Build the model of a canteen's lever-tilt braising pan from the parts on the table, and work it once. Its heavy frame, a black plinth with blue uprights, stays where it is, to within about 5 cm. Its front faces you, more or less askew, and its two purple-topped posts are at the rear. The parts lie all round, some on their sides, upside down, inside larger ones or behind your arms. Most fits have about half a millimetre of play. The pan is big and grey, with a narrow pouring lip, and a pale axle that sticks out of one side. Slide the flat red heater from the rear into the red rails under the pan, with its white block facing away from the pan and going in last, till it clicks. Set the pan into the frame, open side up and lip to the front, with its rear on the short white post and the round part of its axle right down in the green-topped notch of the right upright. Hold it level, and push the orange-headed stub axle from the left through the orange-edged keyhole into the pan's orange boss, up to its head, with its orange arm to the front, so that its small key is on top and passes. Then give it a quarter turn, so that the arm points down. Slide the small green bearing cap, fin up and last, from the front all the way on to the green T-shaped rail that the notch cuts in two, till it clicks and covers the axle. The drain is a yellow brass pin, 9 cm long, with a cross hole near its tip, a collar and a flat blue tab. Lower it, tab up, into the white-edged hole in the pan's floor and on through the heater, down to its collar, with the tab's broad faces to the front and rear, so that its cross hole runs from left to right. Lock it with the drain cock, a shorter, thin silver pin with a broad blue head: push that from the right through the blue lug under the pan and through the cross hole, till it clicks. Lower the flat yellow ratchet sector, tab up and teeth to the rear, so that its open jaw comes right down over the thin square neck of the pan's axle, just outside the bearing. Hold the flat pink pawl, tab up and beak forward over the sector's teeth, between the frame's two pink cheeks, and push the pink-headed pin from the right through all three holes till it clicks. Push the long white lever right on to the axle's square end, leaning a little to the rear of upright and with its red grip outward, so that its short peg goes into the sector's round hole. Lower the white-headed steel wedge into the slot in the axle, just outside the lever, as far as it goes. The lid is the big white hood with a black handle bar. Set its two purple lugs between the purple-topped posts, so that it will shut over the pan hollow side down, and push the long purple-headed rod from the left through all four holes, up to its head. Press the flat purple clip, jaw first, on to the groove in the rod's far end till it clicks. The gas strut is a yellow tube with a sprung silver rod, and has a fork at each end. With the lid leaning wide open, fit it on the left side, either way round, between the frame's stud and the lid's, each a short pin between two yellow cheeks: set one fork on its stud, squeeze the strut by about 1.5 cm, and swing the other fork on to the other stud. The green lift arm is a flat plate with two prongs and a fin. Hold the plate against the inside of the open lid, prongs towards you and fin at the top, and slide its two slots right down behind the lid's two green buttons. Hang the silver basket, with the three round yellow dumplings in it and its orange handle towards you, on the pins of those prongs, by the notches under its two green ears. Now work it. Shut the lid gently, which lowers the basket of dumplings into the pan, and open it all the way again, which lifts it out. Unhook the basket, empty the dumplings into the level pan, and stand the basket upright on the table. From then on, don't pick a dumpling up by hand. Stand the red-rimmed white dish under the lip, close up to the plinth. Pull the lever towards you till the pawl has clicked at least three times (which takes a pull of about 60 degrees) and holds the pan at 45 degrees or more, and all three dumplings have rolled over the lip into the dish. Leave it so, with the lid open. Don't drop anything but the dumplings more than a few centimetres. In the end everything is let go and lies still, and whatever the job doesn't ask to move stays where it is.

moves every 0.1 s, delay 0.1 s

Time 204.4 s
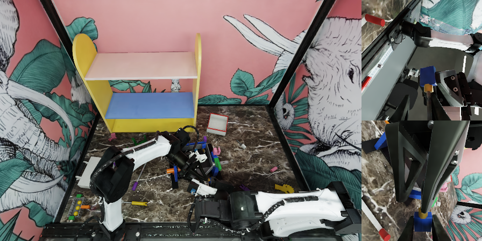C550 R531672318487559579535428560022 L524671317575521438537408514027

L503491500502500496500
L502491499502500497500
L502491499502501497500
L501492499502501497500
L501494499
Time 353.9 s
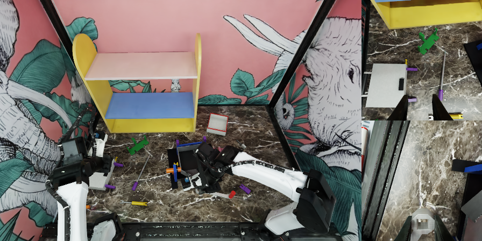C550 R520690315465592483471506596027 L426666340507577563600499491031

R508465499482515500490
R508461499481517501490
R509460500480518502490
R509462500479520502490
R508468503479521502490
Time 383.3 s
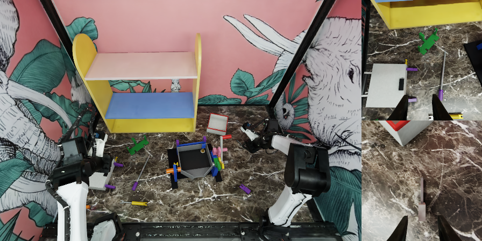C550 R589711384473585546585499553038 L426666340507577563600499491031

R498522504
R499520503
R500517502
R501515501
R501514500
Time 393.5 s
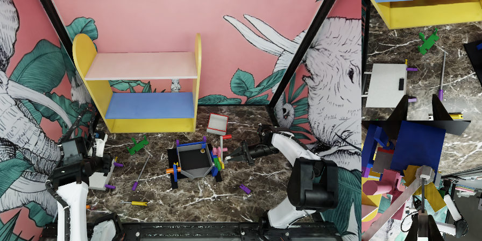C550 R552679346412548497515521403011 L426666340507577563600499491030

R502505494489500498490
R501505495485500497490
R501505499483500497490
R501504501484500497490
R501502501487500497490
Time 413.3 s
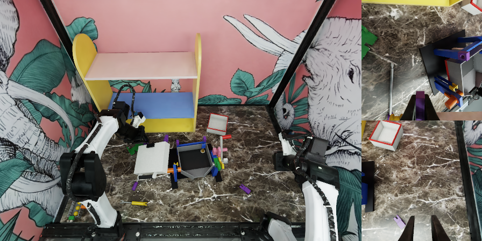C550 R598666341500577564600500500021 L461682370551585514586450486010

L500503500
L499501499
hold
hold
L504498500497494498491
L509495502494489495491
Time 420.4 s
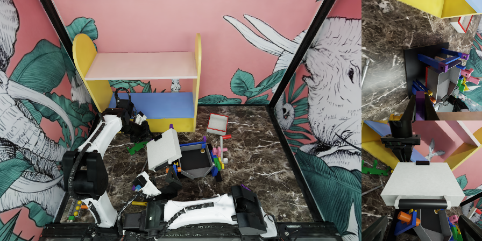C550 R483663323497517598578438513091 L468679372560579514578438514010

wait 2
R499502507
R499503513
R499503517
R496500517
R493500510500499503500
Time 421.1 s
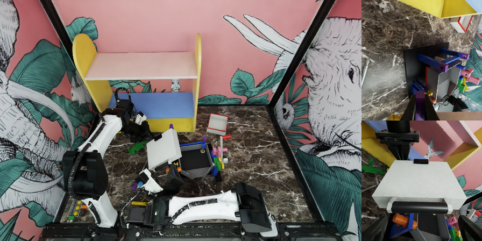C550 R485664327498516599575435512091 L468679372560579514577438513010

R491501507500499504500
R492501509499500504500 L500501498
R494501511499500505500 L500501498
R495501513499500505500 L500501497
R496501514499500506500 L501501495
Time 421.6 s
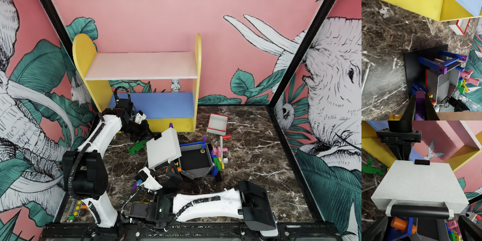C550 R484665329497516599574434513091 L468678374560578516577438512010

R495500513499501505500 L501501494
R496499512498501506500 L501502494
R496499511498502506500 L501502493497500500491
R496499511499502507500 L501501493497500500491
R496499511499502507500 L502501493497500500491
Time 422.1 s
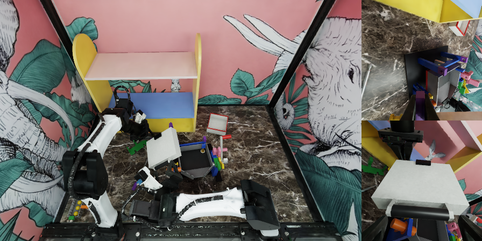C550 R484665329496516599573433514091 L468678374560578517578438512010

R497499511499502507500 L502502493497500500491
R497499510499502508500 L502501493497500499491
R497499505499501505500
R495499498499499504500 L500499504
R495499498500499503500 L500499503
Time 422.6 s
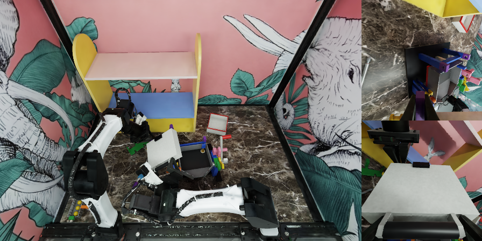C550 R484665333498516599576436512091 L468679372559579513578439515010

R496499498500499503500 L500499503
R497499498 L500498503
R499500498 L500497503
R500501498 L499496503
R501501498 L499496503
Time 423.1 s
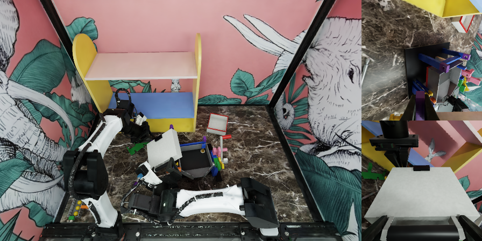C550 R483665333497516599579439513091 L469680372560579513578439515010

R501501498 L499497502
R501501498 L500497502
R501501499 L500497501
R502501499 L500497501
R502501500 L500497501
R502501499
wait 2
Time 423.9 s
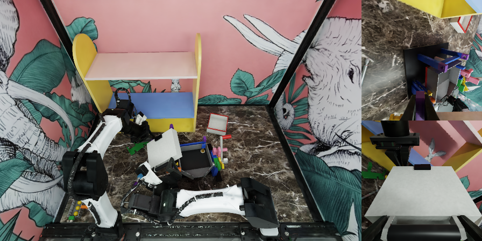C550 R483665333497516599578439513091 L469679372560578514577438514010

hold
hold
hold
R499500498
R499500496500499501500
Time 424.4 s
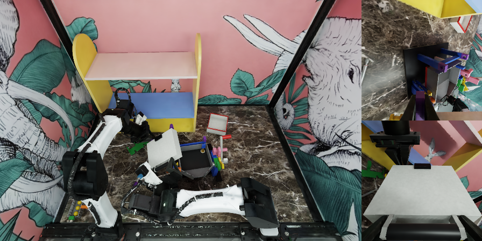C550 R483665333497517599577437513091 L469679372560578514577438514010

R499499496
R498499496
R498499497
R499499497
R499499498
R499499498
R499499498
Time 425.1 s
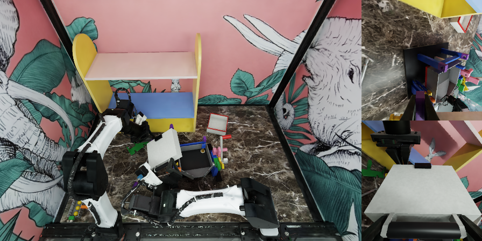C550 R483665332497517599576437513091 L469679372560578514577438514010

R499499498
hold
hold
hold
hold
R500500501500500500460
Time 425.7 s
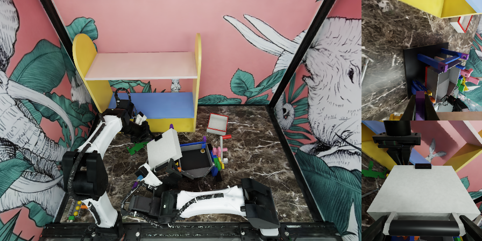C550 R483665332496517599577438514091 L469679372560578514577438514010

R500500501500500500460
R500500501500500500460
R500500500500500500460
R500500500500500500460
hold
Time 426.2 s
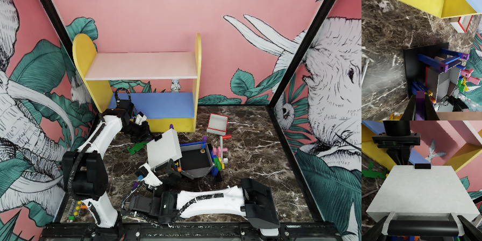C550 R483665332496516599577438513084 L469679372560579514577438514010

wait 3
L500500500500500500514
L500499500500500500510
L500499500500500500508
R500497501
R500497501
R500498501
R500498501
R500498501
R500498501
R500498501
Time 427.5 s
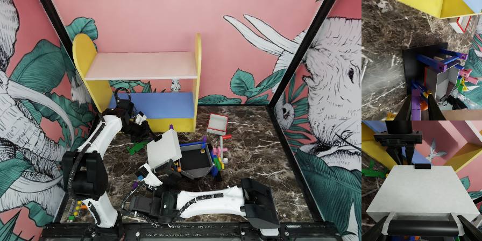C550 R483666332496517598577438514084 L469678372561578514577438514020

R500498501
R500498500
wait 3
R501499500499500500490
R503499499
R503499499498499500490
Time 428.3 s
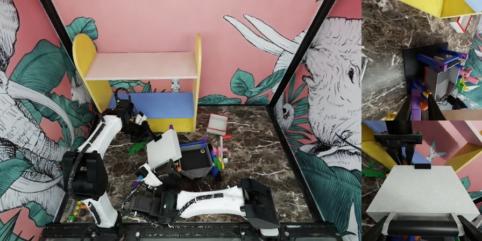C550 R483666332496517598577438514084 L469678372561578514577438514020

R504498498497499501490
R504498498496499501490
R505499498496499500490
R504500497496498500490
R503499497496498501490
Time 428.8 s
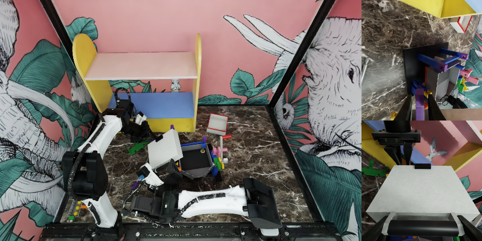C550 R484665331496519598577438515084 L469678372560579514577438514020

R504499497496498501490
R505501497496499500490
R505503497495499499490
R505505496495498499490
R504503496495498500490
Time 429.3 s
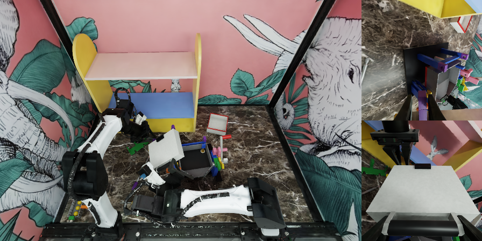C550 R486664331495522597577439518084 L469678372560579514577438514020

R503500496496498502490
R506501498496499503490
R508502500496500503490
R509504502495500504490
R510504502495500505490
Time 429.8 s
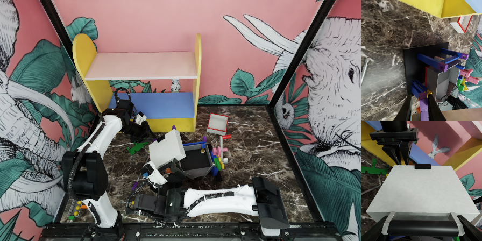C550 R487663330493524597579442520084 L469678372560579514577438514020

R511505503495500506490
R512504505496501507490
R512503505496502509490
R511503505496501510490
R513504505495501511490
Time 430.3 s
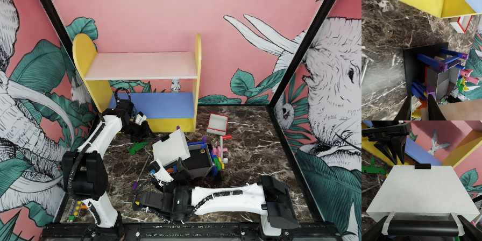C550 R492663332493527596582447521084 L469678372560579514577438514020

R516504505495501512490
R516503506495502514490
R516504505496502516490
R509504504497501513490
R507505503497500513490
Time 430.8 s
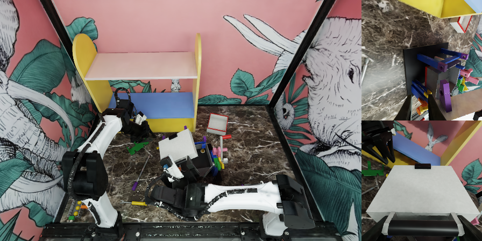C550 R499662334492529595589459520084 L469678372560579514577438514020

R505504504497500513490
R506505504498500513490
R506503504498500513490
R504503503498500512490
R503503503498500511490
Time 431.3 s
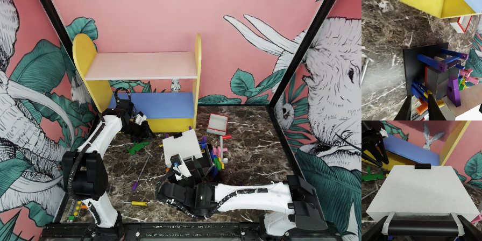C550 R504663335490529595594471519084 L469678372560578514577438514020

R503503503498500511490
R503504502498499510490
R500504501498499508490
R497503501498499506490
R495504501498499504490
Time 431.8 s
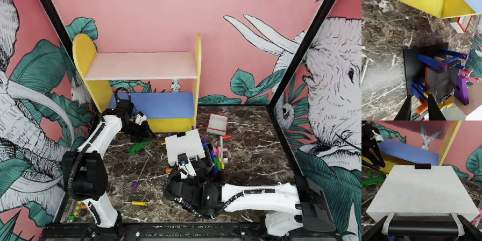C550 R507662336489528595596478518084 L469678372560579514577438514020

R495505501498499503490
R495505501498499503490
R495505501498499503490
R496504501498499502490
R497504500
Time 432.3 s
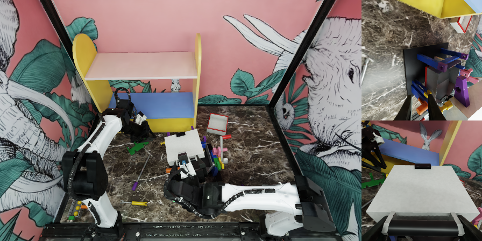C550 R506662336487529595597482518084 L469678372560579514577438514020

R498504500
R498503500
R499503500
R499503500
R500503500
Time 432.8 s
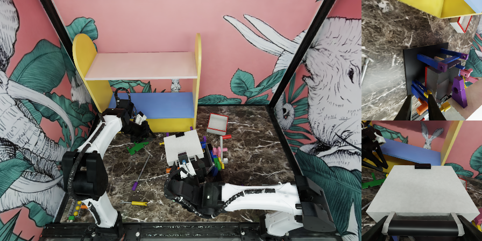C550 R505663336487530595597483519084 L469678372560579514577438514020

R500503500
R500502500
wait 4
R507501501500500505490
R514501503500501510490
R522500504500501515490
